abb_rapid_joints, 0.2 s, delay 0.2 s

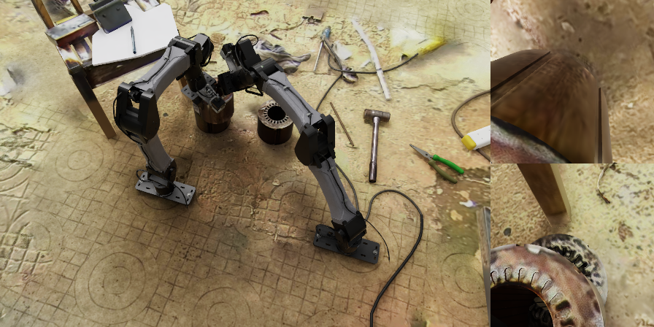R joints 55 137 146 -55 -5 10, 342 202 217, 32 61 -73, 76 -62 -19, 58. L joints -7 85 80 -78 9 111, 269 254 180, 8 -16 -98, -88 46 -15, 41. Camera -460 -131 1135, 49 16 -86, 32 -95 0
T_ROB_R: MoveAbsJ [54.9,137.3,146.2,-55.0,-4.9,9.6], vmax, fine, tool0;
T_ROB_R: g_MoveTo 58.0;
T_ROB_L: MoveAbsJ [-7.1,85.2,80.0,-78.3,9.4,110.7], vmax, fine, tool0;
T_ROB_L: g_MoveTo 41.0;

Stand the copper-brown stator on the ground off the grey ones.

T_ROB_R: MoveAbsJ [55.0,140.2,146.6,-52.1,-4.4,10.1], vmax, fine, tool0;
T_ROB_R: g_MoveTo 56.9;
T_ROB_L: g_MoveTo 0.0;
